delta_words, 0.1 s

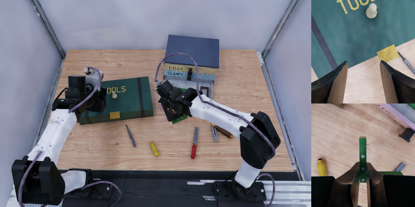R 54 854 457, -18 88 44, 91 -2 41, 10. L -252 813 500, 20 72 67, 96 0 -28, 51. Camera 974, -1 85 52, 100 1 0

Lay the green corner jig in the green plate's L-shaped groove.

R right 33 up 13 away 34 tipaway 3 ccw 23 tipleft 2 close 10 L tipaway 0 open 1
